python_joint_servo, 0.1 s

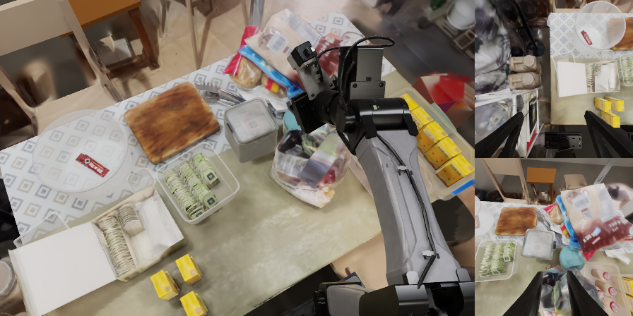R joints -26 81 80 -46 -18 -23, 370 -360 259, 71 0 -70, 5 -100 4, 37. L joints 13 78 100 -84 6 12, 280 291 306, 47 1 -88, 1 -100 -1, 92. Camera 76 -56 828, 38 -21 -90, -48 -88 0
right.servo_j([-0.454, 1.413, 1.399, -0.811, -0.306, -0.402])
right.gripper.move(0.037)
left.servo_j([0.232, 1.354, 1.744, -1.469, 0.112, 0.203])
left.gripper.move(0.092)

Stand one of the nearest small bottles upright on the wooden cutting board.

right.servo_j([-0.559, 1.346, 1.423, -0.931, -0.351, -0.489])
right.gripper.move(0.038)
